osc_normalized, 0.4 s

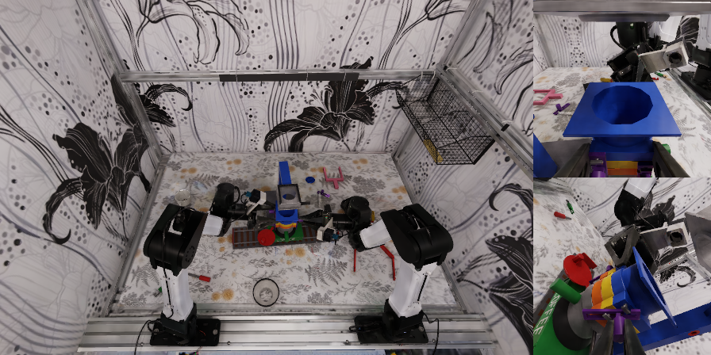R 311 -65 136, 10 99 -5, 56 -1 83, 11. L 328 34 149, -2 -99 -13, -100 2 0, 54. Camera -129 58 897, 64 0 -77, -1 -100 -1

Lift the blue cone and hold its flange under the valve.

[-0.011, 0.002, -0.001, -0.013, -0.116, -0.016, 1.00, 0.000, 0.000, 0.000, 0.000, 0.000, 0.000, 0.69]
